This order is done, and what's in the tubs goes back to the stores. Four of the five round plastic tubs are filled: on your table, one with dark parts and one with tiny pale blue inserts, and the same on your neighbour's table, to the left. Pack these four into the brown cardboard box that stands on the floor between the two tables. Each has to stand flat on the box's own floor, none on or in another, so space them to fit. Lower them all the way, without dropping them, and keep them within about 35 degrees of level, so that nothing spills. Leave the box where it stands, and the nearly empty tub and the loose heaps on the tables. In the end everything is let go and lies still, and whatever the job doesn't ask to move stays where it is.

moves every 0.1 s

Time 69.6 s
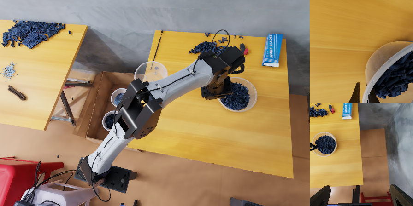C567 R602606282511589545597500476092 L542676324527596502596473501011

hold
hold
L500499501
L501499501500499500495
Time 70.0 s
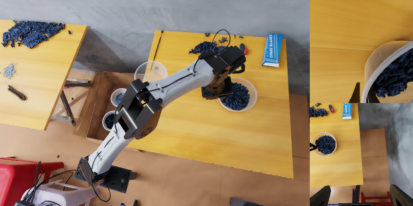C567 R602606282511589545597500476092 L542676324527596502596473501008

L501499501500499500495
L499493501500499500494
L497487500
L494477501
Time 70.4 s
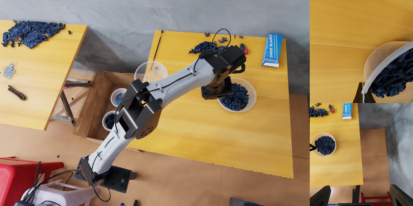C567 R602606282511589545597500476092 L541675323526597501597474502003

L494468502
L495464504502500497500
L498461507503500495497
L501464508504500494497
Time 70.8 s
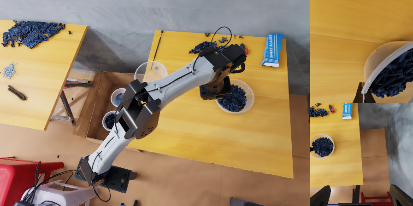C567 R602606282511589545597500476092 L539672322522598498598478503003

L503467508504500494497
L502470507504500494497
L503472507504500494497
L502474507504500494497
